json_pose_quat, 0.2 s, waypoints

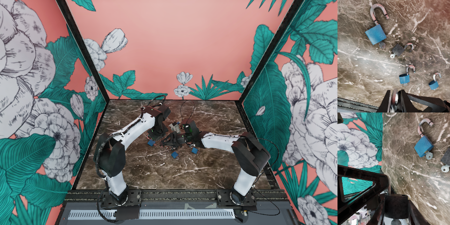R 267 75 132, 0 90 -43, 8 -43 -90, 32. L 291 108 147, 8 -7 -99, 55 -83 11, 14. Camera -122 62 875, 64 -1 -77, -1 -100 1
{"right": {"position": [0.267, 0.075, 0.132], "rotation": [0.534, -0.844, -0.035, -0.019], "gripper": 0.032}, "left": {"position": [0.291, 0.108, 0.147], "rotation": [0.048, 0.956, 0.289, 0.030], "gripper": 0.014}}

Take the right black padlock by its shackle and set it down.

{"right": {"gripper": 0.000}, "left": {"position": [0.291, 0.109, 0.147], "rotation": [0.048, 0.956, 0.289, 0.031], "gripper": 0.013}}
